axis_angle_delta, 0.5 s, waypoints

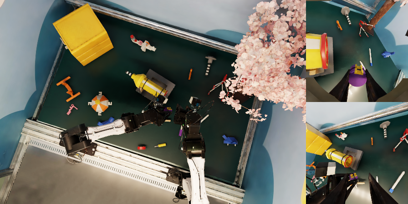R 340 -161 227, 66 36 -66, 14 -92 -36, 45. L 312 -101 124, 54 -63 -56, -42 -77 48, 36. Camera 173 -67 1404, 12 4 -99, 30 -95 0

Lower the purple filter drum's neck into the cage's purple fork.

right position: -0.9 4.7 1.4; rotation: 0.97 -0.08 -0.23 26.6; gripper: 4.6
left position: -0.6 6.1 6.8; rotation: -0.41 -0.90 -0.12 28.6; gripper: 0.0
